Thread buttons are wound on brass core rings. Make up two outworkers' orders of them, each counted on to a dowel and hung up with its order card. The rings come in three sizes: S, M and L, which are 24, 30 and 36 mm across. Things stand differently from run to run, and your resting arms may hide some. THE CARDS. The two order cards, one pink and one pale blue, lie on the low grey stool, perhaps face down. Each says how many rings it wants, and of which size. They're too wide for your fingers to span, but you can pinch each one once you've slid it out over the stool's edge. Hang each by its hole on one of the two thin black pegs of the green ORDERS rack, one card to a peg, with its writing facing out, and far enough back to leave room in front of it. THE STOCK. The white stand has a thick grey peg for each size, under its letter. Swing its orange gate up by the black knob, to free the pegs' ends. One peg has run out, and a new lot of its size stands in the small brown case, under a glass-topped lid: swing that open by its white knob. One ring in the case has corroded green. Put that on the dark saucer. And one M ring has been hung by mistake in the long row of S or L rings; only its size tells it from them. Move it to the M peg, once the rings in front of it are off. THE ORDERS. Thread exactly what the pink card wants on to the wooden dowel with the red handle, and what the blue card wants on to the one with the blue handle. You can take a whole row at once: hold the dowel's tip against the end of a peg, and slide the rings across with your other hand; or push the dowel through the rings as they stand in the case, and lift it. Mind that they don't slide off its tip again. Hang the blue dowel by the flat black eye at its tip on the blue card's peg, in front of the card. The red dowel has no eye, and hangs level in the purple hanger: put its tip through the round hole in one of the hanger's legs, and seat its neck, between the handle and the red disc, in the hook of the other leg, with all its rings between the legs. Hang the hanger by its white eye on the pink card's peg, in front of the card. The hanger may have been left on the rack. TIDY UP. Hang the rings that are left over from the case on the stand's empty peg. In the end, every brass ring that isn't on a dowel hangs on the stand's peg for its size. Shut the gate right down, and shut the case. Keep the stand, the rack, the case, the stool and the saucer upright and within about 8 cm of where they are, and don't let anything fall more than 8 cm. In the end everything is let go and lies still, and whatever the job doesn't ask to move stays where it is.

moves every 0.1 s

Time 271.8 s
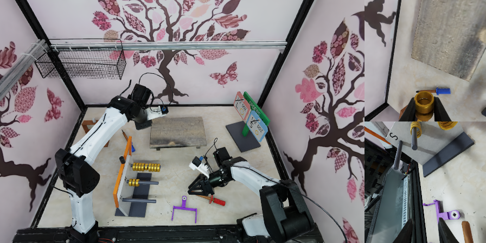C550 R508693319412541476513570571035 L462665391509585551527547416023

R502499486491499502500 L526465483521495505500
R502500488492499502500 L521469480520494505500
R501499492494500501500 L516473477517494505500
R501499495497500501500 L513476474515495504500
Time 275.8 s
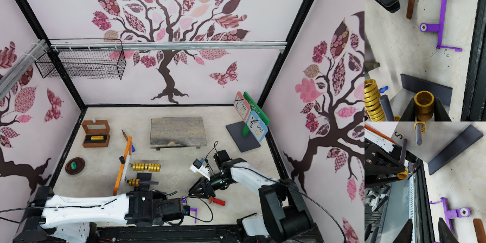C550 R509693316411537472511575565035 L481687306508590544493544411023

L498497502504500496500
L499496503504500496500
L500495503504500496500
L500495504504500496500
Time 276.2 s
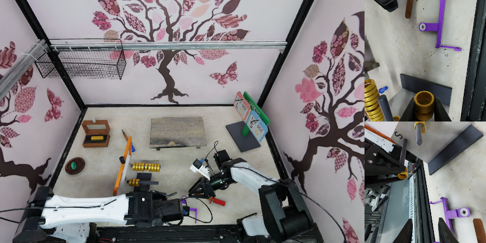C550 R509693316411537472511575565035 L480688305508590544493544411023

L500495504504500496500
L500495504504499497500
L500496504503499498500
L500498503
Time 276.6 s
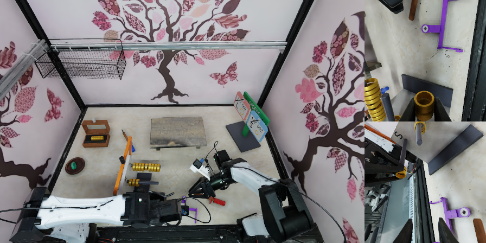C550 R509693316411537472511575565035 L480687306511588545494546411023

L500499503
hold
hold
hold
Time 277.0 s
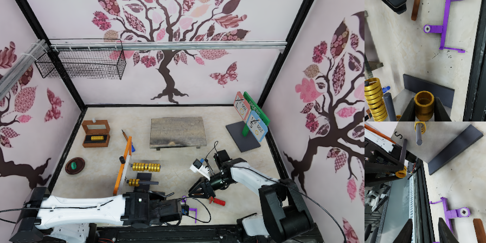C550 R509693316411537472511575565035 L481687306511588547495547412023

hold
L498500500
L497500501500500499500
L495500501
L494500501500500498500
L495499501
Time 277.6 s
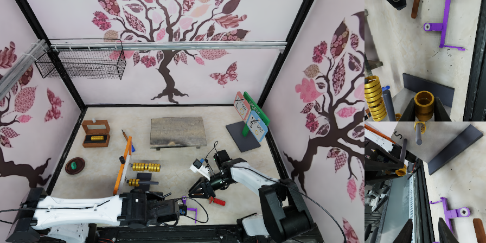C550 R509693316411537472511575565035 L479686306512588547495547412023

L496500501
L497500502
L498501502
L496501502
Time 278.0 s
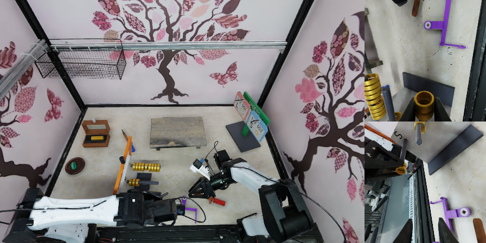C550 R509693316411537472511575565035 L478686306512588547496548412023

L495500501
L493500501
L492500501
L492501502
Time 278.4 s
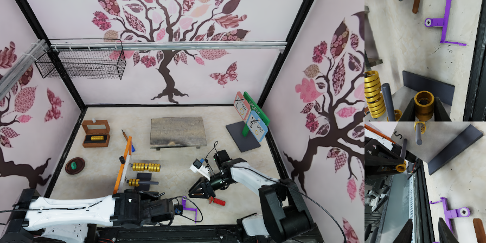C550 R509693316411537472511575565035 L476686306513587547497548412023

L494501501
L495501501
L497501501
L497501501
